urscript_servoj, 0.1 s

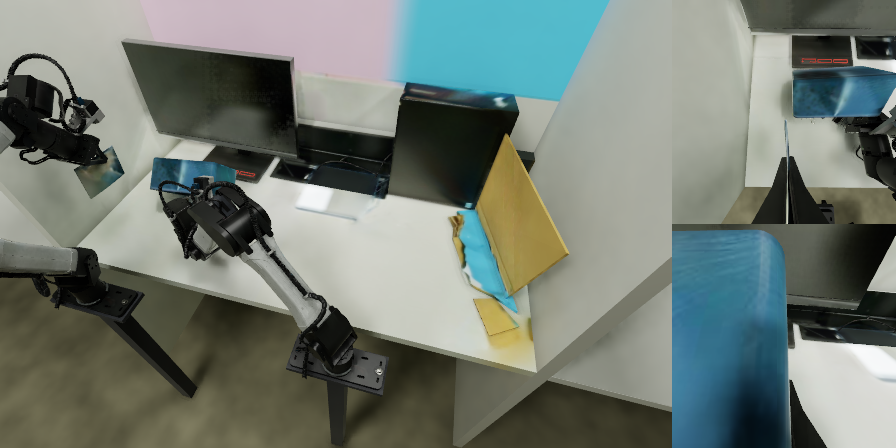R joints 67 141 82 44 65 9, 354 127 65, 99 1 -11, 2 -100 9, 2. L joints 18 58 67 -66 10 14, 241 355 241, 57 -1 -82, 0 -100 1, 2. Camera -280 -387 767, 65 18 -74, 26 -96 0
servoj([1.1656, 2.4640, 1.4312, 0.7673, 1.1426, 0.1538]) # right
rq_move(248) # right
servoj([0.3072, 1.0091, 1.1706, -1.1467, 0.1773, 0.2429]) # left
rq_move(248) # left

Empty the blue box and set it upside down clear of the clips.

servoj([1.1468, 2.3511, 1.4026, 0.7457, 1.1065, 0.1472]) # right
rq_move(255) # right
servoj([0.3072, 1.0080, 1.1649, -1.1476, 0.1769, 0.2448]) # left
rq_move(255) # left
